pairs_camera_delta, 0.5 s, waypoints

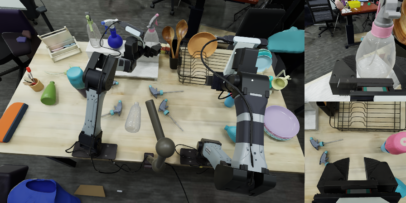R 263 -82 720, 0 -15 99, 100 8 1, 38. L -1 -352 1009, 54 -64 54, 83 51 -23, 82. Camera 849, 1 -49 -87

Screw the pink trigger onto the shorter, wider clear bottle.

R: position x=+4 y=+7 z=+5 rotation rx=-2.0 ry=+1.3 rz=-0.6 grip=+1 | L: position x=+6 y=-3 z=-1 rotation rx=+1.7 ry=+1.5 rz=-0.3 grip=-39
